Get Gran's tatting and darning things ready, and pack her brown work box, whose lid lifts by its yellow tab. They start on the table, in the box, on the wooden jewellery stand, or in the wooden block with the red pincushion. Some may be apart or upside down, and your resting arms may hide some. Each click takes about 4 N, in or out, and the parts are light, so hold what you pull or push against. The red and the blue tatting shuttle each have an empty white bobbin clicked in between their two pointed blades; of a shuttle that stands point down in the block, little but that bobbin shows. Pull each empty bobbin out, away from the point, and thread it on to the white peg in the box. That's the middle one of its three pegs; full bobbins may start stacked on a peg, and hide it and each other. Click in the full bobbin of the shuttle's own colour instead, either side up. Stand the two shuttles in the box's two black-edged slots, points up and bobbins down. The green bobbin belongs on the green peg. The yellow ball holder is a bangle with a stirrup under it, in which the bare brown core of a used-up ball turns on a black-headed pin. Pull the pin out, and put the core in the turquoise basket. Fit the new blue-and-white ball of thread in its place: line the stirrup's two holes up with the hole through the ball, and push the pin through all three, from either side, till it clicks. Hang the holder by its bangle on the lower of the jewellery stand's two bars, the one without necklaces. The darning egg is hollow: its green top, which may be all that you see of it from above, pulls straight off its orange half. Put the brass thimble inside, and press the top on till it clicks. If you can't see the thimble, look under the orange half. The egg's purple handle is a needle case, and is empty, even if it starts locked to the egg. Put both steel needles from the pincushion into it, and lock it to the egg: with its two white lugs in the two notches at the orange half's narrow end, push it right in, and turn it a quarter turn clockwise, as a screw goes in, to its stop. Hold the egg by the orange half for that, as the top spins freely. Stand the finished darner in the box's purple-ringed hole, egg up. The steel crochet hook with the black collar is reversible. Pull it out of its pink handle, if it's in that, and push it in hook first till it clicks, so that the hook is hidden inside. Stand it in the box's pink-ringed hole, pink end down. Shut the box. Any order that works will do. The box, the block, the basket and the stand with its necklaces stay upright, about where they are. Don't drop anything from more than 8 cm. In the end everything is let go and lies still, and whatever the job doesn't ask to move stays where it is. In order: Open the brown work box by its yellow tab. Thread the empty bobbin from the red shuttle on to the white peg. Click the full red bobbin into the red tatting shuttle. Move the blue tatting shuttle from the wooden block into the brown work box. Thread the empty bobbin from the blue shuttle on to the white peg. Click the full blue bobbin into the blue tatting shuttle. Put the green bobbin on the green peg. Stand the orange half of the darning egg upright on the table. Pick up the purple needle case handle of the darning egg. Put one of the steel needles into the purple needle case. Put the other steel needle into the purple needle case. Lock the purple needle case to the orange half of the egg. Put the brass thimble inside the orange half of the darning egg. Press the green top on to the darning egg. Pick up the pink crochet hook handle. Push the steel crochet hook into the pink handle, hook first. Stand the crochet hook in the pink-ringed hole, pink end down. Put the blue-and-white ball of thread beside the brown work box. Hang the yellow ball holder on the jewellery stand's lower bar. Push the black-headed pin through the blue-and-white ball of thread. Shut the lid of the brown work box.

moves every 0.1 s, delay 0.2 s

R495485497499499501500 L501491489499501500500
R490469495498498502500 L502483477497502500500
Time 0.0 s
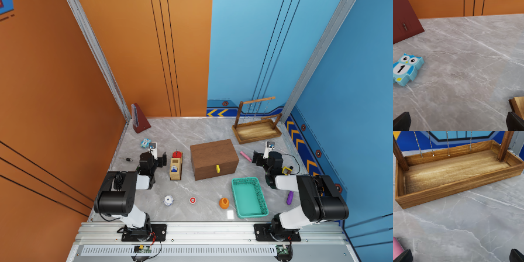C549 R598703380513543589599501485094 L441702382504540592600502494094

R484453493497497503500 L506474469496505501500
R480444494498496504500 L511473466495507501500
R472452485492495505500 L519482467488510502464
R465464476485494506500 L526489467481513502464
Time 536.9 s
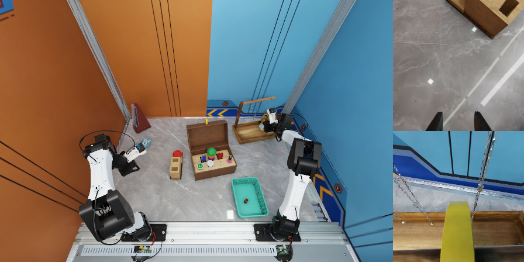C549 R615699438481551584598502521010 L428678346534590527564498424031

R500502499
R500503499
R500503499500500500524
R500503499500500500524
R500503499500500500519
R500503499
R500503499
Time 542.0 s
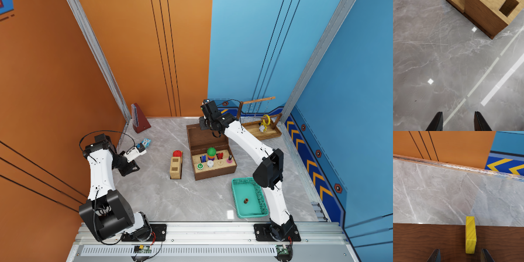C549 R514664407481567571597504522040 L428678346534590527564498424031

R507496500501503499500
R506496500501503499500
R506496500501503499500
R506496500
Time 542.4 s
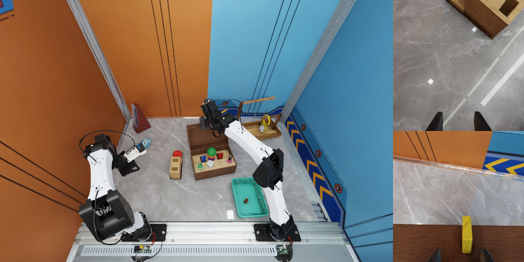C549 R515664407482567572598504521040 L428678346534590527564498424031

R506496500
R506496500
R505496500
R505496499
R504496499
R504496499
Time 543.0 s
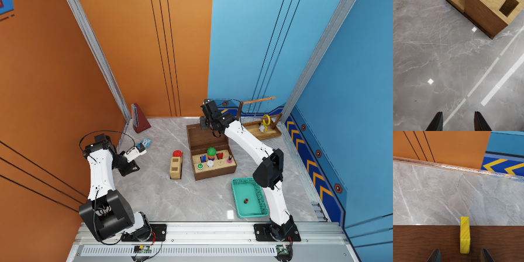C549 R515664407483567572598503520040 L428678346534590527564498424031

R504496499
R504496499
R504496499
R504496499
R503496499
R503496499
R502501506
R501506512
R499511518
R498517521
R498514516
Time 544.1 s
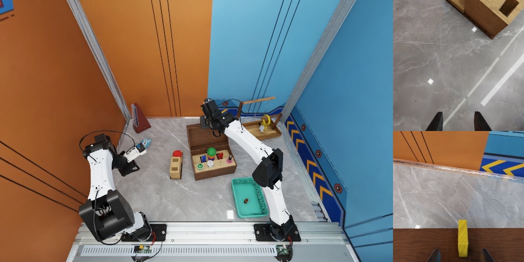C549 R515664409484567573598503519040 L428678346534590527564498424031

R497508510
R497499505
R497498503
R497499502
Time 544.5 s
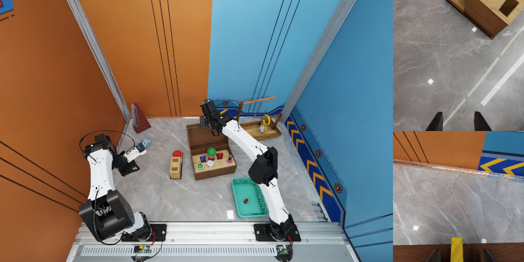C549 R516669413486568572599503517040 L428678346534590527564498424031

R498500502
R497500502
R497500502
R497500502
R498500502
R497500502
R497500502
R498499502
R498499502
R498499502
R498499502
R498499502
R498499502
R498499501
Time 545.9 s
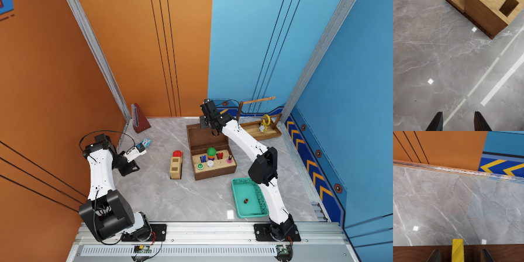C549 R515669414486567572598503517040 L428678346534590527564498424031

R498499501
hold
hold
hold
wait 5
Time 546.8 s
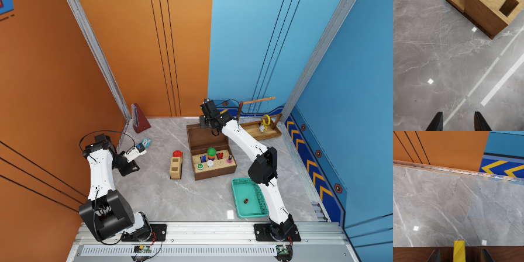C549 R515669414485567573598503518040 L428678346534590527564498424031

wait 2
R500500500500500500495
R500500500500500500495
R500500500500500500493
R500500500500500500493
R500500500500500500493
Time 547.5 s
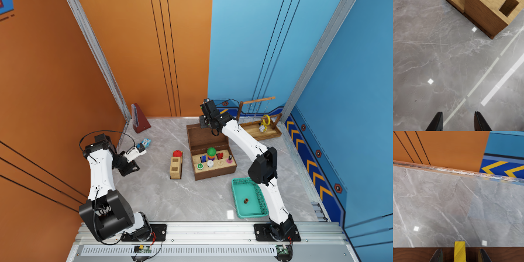C549 R515669414485567573598503518035 L428678346534590527564498424031

R500500500500500500493
R500500500500500500493
R500500500500500500493
R500500500500500500493
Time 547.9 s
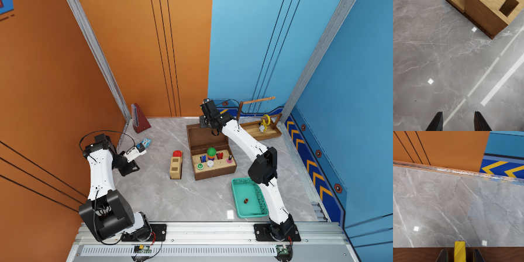C549 R515669414485567573598503518024 L428678346534590527564498424031

R500500500500500500493
R500500500500500500493
R500500500500500500494
R500500500500500500495
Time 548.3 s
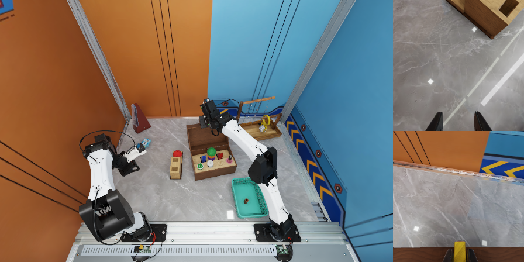C549 R515669414485567573598503518014 L428678346534590527564498424031

R501500500500501500495
R501500500500501500495
R501500500500501500495
R501500500500501500506
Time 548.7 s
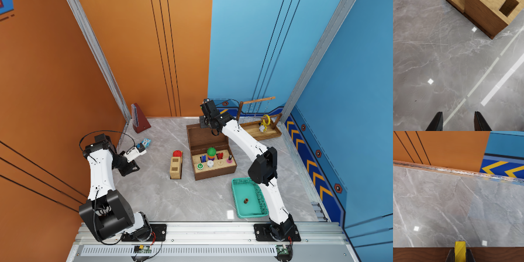C549 R515669414484567573598503518011 L428678346534590527564498424031

R501500500
hold
hold
R499499497
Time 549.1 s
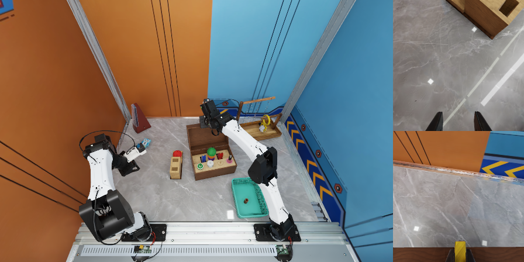C549 R515669414484567573598503518011 L428678346534590527564498424031

R497498495500500500500
R499493489
R503489484501500500500
R504484476
R506480469502500500500
R508478461
R509475454
R510477449
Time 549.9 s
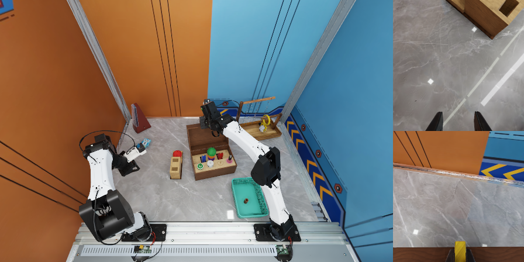C549 R515667412484564575598503518011 L428678346534590527564498424031

R510481449497500500500
R510485447497500500500
R510489447496500500500
R510493448496500500500
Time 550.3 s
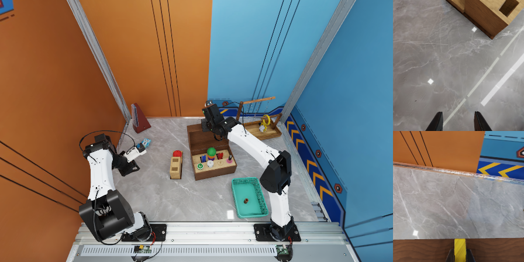C549 R517662404485563576598502518011 L428678346534590527564498424031

R510497448495499500500
R510501447495499500500
R509504447494499500500
R509508447493499500500
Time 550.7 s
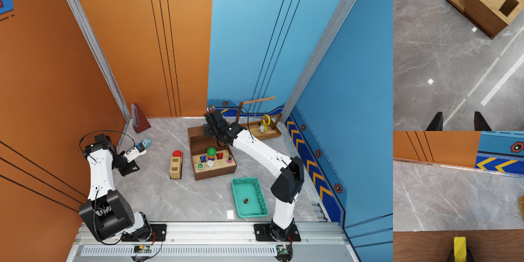C549 R520659392485562577598502518011 L428678346534590527564498424031

R509512448493499500500
R509516448492499500500
R510520448491499499500
R509524450491499499500
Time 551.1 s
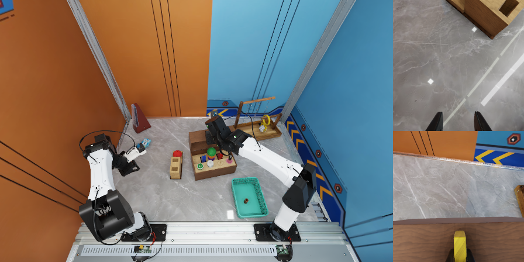C549 R522659381486562577599502517011 L428678346534590527564498424031

R509528450490499499500
R509532451489499499500
R509535452488498498500
R508539453486498498500
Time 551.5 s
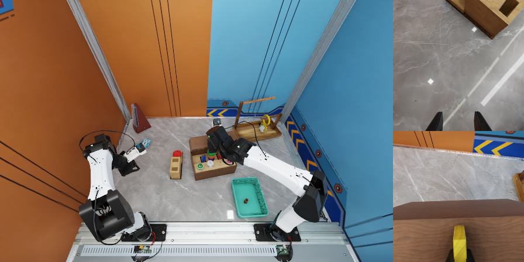C549 R524661371486563576599502516011 L428678346534590527564498424031

R508543454485498498500
R508548456484498497500
R507552456482498497500
R507555459481497496500
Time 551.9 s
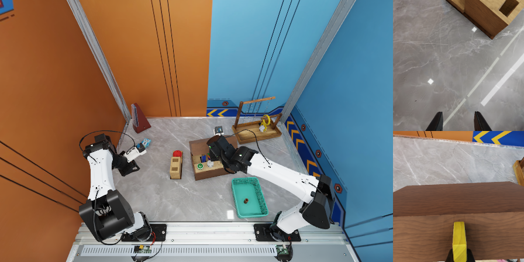C549 R526666363487565575599502516011 L428678346534590527564498424031

R506558461479497496500
R506561463478497495500
R506564465476497495500
R505562468477497495500
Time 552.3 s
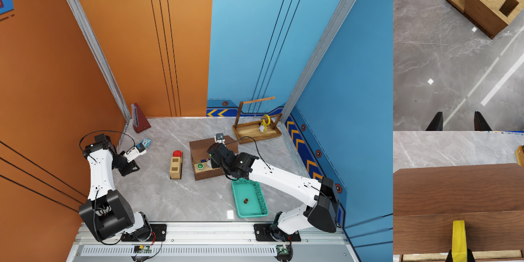C549 R527672357487568572599503515011 L428678346534590527564498424031

R505559472478497496500
R503551477481498497500
R501541482485498498500
R500533487488499499526
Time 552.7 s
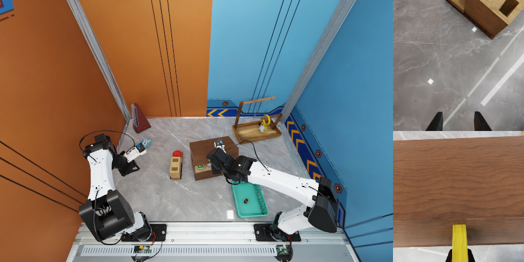C549 R528679351488576564599501516011 L428678346534590527564498424031

R500527490491499500526
R502520491493499499515
R505509493496500500500
R506506494
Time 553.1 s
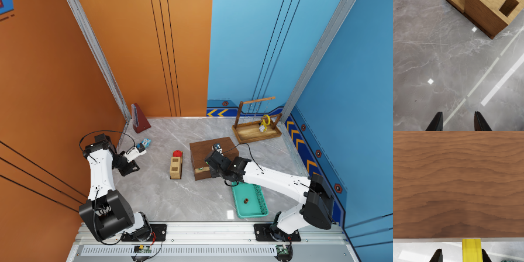C549 R527687349488582557598502518036 L428678346534590527564498424031

R506506494
R507506495
R507506495
R507506495
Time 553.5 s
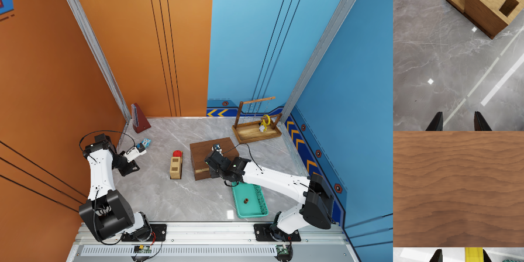C549 R526687348488582556598503518036 L428678346534590527564498424031

R507506494
R508495487
R509484479
R516475475497500498500
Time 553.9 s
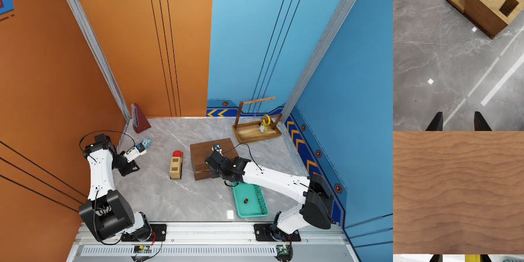C549 R526687348488582556598503518036 L428678346534590527564498424031

R521465474498501499500
R541466480497505499500
R558474484494508497500
R573480484491510496500
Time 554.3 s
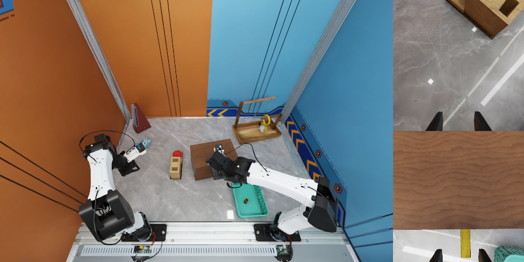C549 R529682344488583554598503517036 L428678346534590527564498424031

R580484484489510495500
R574488480489508495500
R567491478489505495500
R556495478489502496500
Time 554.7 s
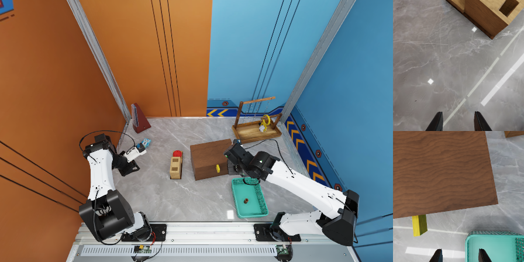C549 R548673343494585552600505503036 L428678346534590527564498424031

R550496479489501496500
R531498481491498497500
R516499483494496498500
R505499486496495499500
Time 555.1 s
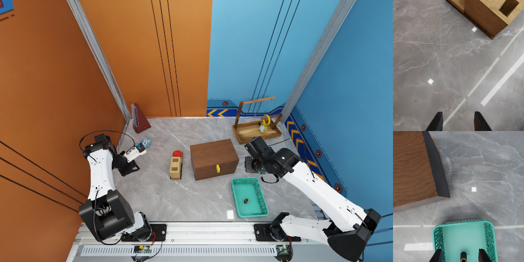C549 R566670341500589546600503493036 L428678346534590527564498424031

R503498488497496499500
R503498490498497499500
R503497490
R503497491
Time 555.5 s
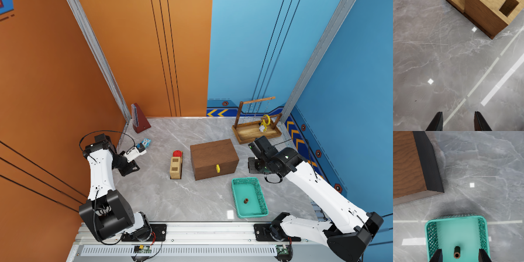C549 R568670340501590543600502495036 L428678346534590527564498424031

R503497491
R503497491
R503497491
R503497491
R502497492
R501498495
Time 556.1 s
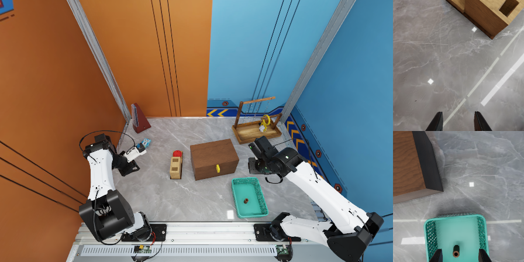C549 R568670339501591542600501495036 L428678346534590527564498424031

R500499497
hold
hold
hold
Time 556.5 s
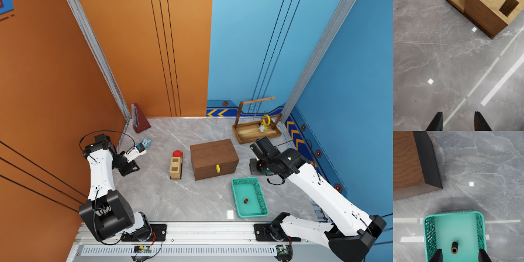C549 R569669337501591542600501496036 L428678346534590527564498424031

hold
hold
hold
hold
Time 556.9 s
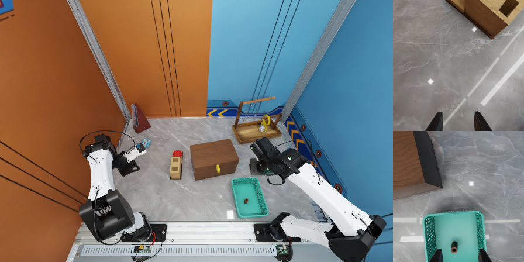C549 R569669337501591542600501497036 L428678346534590527564498424031

hold
hold
hold
hold
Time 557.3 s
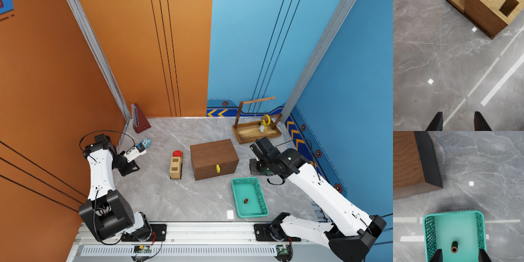C549 R569669337500591542600501497036 L428678346534590527564498424031

hold
hold
hold
hold
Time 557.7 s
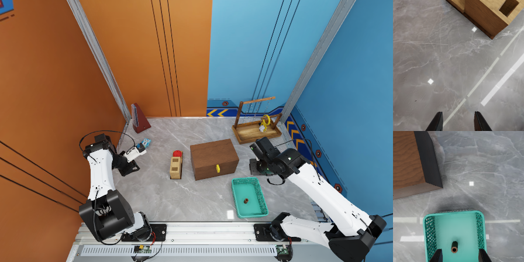C549 R569669337500591542600501497036 L428678346534590527564498424031

done
